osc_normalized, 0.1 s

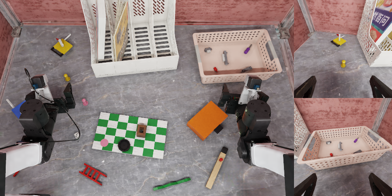R 393 -307 103, 95 -8 -32, -9 -100 -2, 94. L 388 316 106, 95 7 -32, 9 -99 5, 94. Camera 12 -6 847, 42 1 -91, 2 -100 -1

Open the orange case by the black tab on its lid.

[-0.056, 0.021, 0.005, -0.016, 0.056, 0.102, -0.99, 0.000, 0.000, 0.000, 0.000, 0.000, 0.000, -1.00]
